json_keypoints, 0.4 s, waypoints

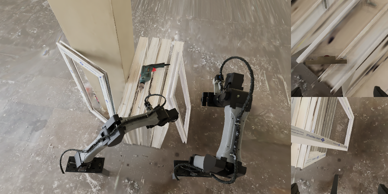R 281 -360 909, 47 -1 -88, -2 -100 0, 93. L 276 -69 662, 43 23 -88, 53 -85 4, 85. Camera -118 -38 1593, 51 1 -86, 3 -100 1
{"right": {"points": [224.3, -358.7, 1014.9, 282.3, -302.9, 909.4, 279.8, -416.1, 908.9]}, "left": {"points": [225.2, -96.3, 767.1, 304.1, -113.5, 664.0, 248.4, -24.9, 659.9]}}

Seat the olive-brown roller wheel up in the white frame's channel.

{"left": {"points": [224.1, -92.2, 761.5, 302.8, -103.3, 657.5, 246.9, -14.9, 658.3]}}
